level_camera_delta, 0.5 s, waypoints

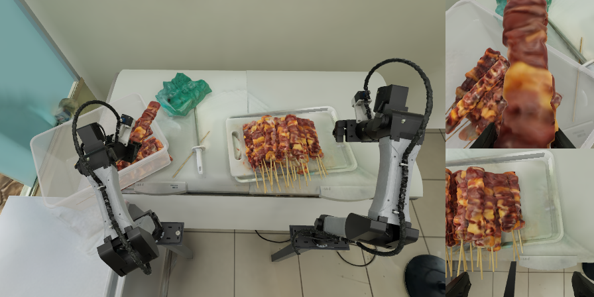R 396 667 412, 2 88 47, 100 -2 0, 93. L -329 744 427, 14 70 70, 94 12 -31, 50. Camera 973, -1 88 47, 100 2 0

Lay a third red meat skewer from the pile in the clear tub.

R500500500 L428485432514526506496
